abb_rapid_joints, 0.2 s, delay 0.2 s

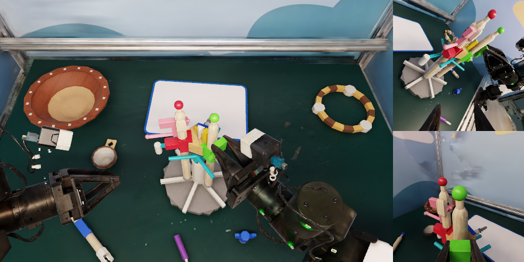R joints 53 61 26 37 15 -1, 256 -43 263, 79 61 2, 61 -79 1, 21. L joints -2 39 31 -19 58 -24, 207 157 231, 44 -86 -25, -52 -47 72, 42. Camera 4 10 703, 54 -1 -84, -1 -100 1
T_ROB_R: MoveAbsJ [52.8,60.7,25.6,37.2,14.9,-0.9], vmax, fine, tool0;
T_ROB_R: g_MoveTo 21.4;
T_ROB_L: MoveAbsJ [-1.8,39.1,30.9,-19.0,58.2,-23.9], vmax, fine, tool0;
T_ROB_L: g_MoveTo 42.4;

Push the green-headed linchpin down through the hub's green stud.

T_ROB_R: MoveAbsJ [52.8,60.8,25.4,37.0,14.8,-0.9], vmax, fine, tool0;
T_ROB_R: g_MoveTo 0.0;
T_ROB_L: g_MoveTo 42.6;
